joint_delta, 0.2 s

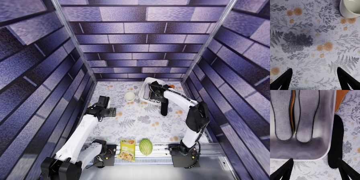R joints 28 108 90 -58 18 43, 388 -160 126, 36 -17 -92, -30 -95 6, 90. L joints -10 62 51 -55 -3 -9, 245 273 144, 42 0 -91, -1 -100 0, 93. Camera -56 59 798, 64 0 -77, -1 -100 0

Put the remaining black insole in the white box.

R461344333521453470501 L500500500500500500501
